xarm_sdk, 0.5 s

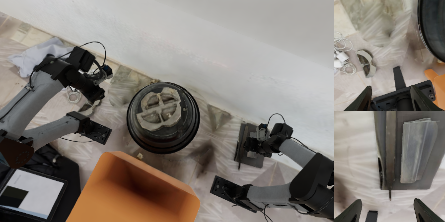R 237 -413 119, -4 1 -100, 12 -99 -2, 75. L 162 358 304, 7 -5 -100, -38 -92 2, 57. Camera 62 -13 997, 20 9 -98, 39 -92 0
right.set_servo_cartesian([236.7, -413.1, 118.8, -179.1, 2.2, 7.0])
right.set_gripper_position(696)
left.set_servo_cartesian([162.4, 357.6, 304.1, 178.9, -4.7, -22.4])
left.set_gripper_position(523)

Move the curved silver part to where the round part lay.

right.set_servo_cartesian([245.1, -414.7, 171.5, -179.4, 0.3, 6.9])
right.set_gripper_position(850)
left.set_servo_cartesian([142.7, 411.8, 258.9, 179.0, -2.7, -18.9])
left.set_gripper_position(630)
